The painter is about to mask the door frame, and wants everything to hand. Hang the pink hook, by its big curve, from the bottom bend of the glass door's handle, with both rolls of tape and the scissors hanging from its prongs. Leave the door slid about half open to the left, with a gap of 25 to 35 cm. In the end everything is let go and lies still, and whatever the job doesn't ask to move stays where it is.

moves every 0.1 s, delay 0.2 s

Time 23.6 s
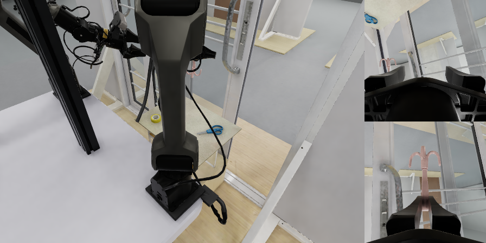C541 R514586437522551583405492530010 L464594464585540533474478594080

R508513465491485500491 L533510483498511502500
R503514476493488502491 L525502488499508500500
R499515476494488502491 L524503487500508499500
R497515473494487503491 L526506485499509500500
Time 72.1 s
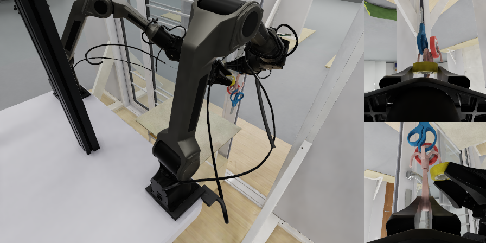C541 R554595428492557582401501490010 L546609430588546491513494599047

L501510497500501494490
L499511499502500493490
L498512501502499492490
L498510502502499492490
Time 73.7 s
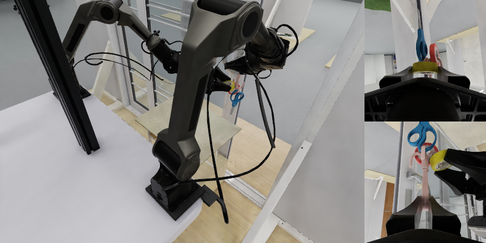C541 R554595428492557582400501490010 L546614429593535493512490599047

L500500500500500500508
hold
hold
hold
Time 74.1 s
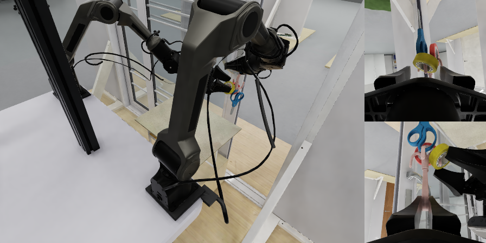C541 R554595428492557582400501490010 L546614429594535493512490599058

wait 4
L491497501
L481495502
L474490503
L473484505500500499500
L469481509500498501500
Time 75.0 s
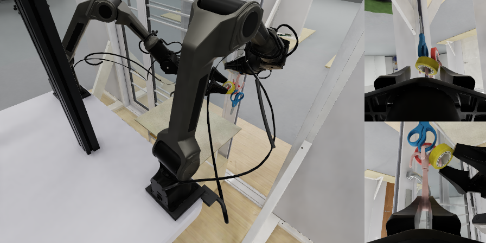C541 R554595428492557582400501490010 L540615429593537492512490599058

L465482512500497503500
L466485515500496504500
R502503509501501504491 L464491517499495506500
R505507518502502507491 L460495517499495507500
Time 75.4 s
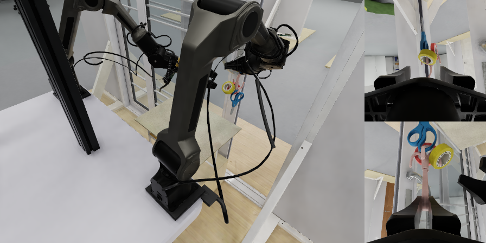C541 R554595428492557582400501490010 L531609430592537493512490599058

R506508522503503509491 L461499516499495508500
R505510524503504511491 L460502515499495508500
R505510525503504512491 L459504514499495508500
R504509524504504511491 L461507514499495508500
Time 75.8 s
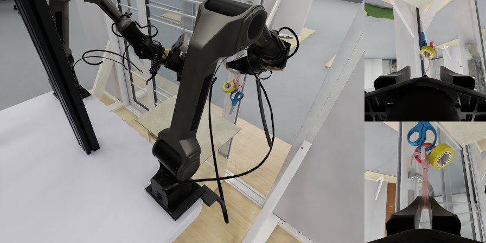C541 R556598434491555583400494493010 L517604434591542497508491599058

R503509525504503512491 L459510513499495509500
R503509525504503512491 L458512512499495509500
R502508524504503511491 L459513511499496509500
R501509524504503511491 L473514508500497508500
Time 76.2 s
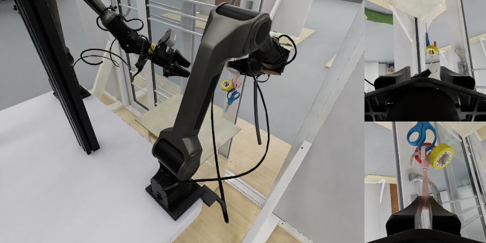C541 R559603441489552585402482498010 L504602437588547500504493600058

R501508524504503511491 L486514506500498507500
R501506523504502511491 L494514504500499506500
R499500515504501508491 L496515503500499505500
R497498512504500506491 L497515503500499505500
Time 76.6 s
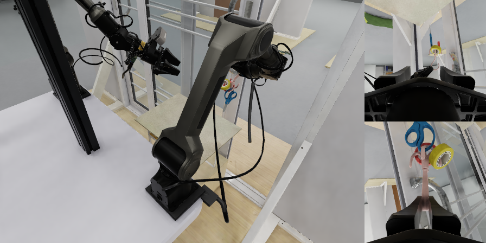C541 R560609448487549586404472502010 L498602438587549502502493600058

R497497511504500505491 L497515503500499505500
R497497512504500505491 L498514503500499504500
R497496511504500505491 L498512502500500504500
R496495510504500505491 L499508502
